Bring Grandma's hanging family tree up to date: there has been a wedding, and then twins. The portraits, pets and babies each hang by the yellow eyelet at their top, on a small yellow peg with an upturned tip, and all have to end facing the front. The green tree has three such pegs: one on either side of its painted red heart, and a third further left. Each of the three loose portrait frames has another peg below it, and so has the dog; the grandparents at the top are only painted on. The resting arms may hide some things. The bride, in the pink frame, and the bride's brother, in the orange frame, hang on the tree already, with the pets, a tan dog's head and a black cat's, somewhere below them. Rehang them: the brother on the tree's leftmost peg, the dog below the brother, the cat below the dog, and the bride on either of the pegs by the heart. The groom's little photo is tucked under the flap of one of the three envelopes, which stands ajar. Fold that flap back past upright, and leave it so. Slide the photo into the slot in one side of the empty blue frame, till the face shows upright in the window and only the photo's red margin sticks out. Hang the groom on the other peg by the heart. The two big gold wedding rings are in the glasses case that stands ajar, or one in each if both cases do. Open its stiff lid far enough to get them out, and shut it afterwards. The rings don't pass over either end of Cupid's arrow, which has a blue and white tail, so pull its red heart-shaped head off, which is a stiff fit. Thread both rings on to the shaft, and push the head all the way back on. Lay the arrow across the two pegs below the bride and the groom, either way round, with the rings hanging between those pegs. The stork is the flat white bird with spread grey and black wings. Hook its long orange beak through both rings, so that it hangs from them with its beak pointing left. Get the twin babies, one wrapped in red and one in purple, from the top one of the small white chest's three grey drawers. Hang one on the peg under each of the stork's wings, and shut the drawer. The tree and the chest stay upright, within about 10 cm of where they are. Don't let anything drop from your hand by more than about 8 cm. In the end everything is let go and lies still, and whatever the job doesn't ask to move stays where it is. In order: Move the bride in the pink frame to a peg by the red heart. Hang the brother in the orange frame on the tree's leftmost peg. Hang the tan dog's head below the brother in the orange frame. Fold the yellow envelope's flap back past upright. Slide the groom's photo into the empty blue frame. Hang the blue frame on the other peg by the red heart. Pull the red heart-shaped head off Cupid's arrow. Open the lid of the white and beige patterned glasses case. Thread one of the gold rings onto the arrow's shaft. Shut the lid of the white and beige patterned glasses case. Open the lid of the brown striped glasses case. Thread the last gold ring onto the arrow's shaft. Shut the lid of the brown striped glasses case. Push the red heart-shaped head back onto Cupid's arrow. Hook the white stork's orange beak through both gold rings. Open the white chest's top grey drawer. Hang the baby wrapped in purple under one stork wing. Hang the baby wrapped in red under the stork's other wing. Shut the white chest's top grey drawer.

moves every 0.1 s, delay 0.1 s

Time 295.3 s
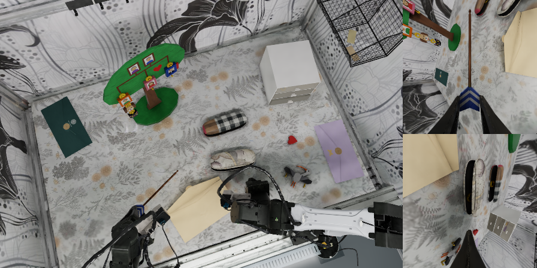C574 R543757285488572569488430571000 L456733259498571570558558443031

R502512509503499497500
R502511507503499497500
R502509504503499497500
R502507503502499497500
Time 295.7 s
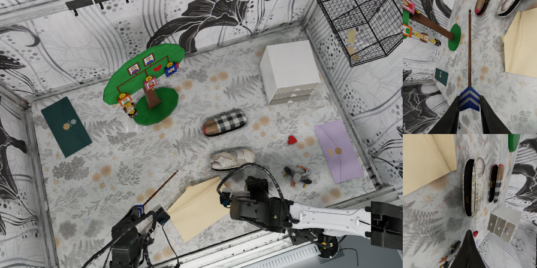C574 R543758287488571569488430570000 L456733259498571570558558443031

R504506502502499497500
R504506502502499497500
R504506502502499497500
R504506502502499497500
R505507502502499497500
R505507502502499496500
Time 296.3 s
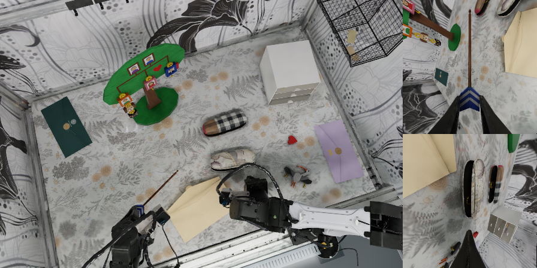C574 R543759287488571569488430570000 L456733259498571570558558443031

R504505502502499497500
R503503502502499498500
R503503502502500498500
R503503502502500498500
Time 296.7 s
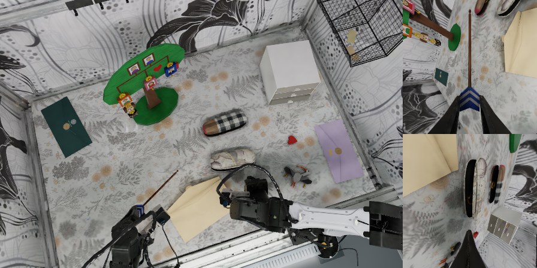C574 R543759287488571569487430570000 L456733259498571570558558443031

R503503502502500498500
R503503502502500498500
R503503502502500498500
R503503502502500498500
R503503502502500498500
R503503502502500498500
R503502502
hold
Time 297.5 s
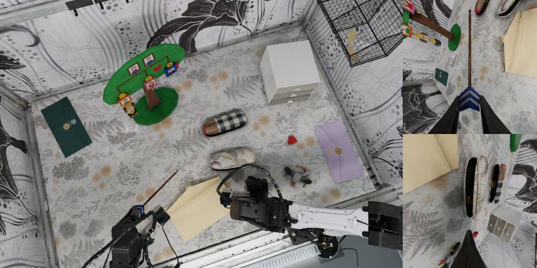C574 R544760287488570570487429569000 L456733259498571570558558443031

hold
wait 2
R499504504
R497509508500501499500
R496513511
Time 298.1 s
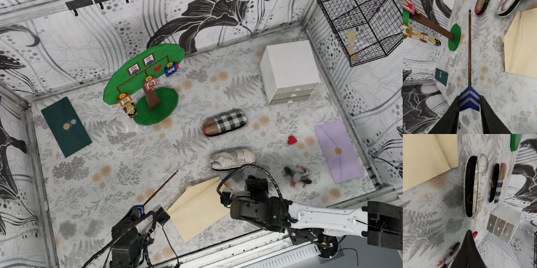C574 R544761288489570571486429569000 L456733259498571570558558443031

R494515512500501500500
R494510508
R492508507499500502500
R492507506
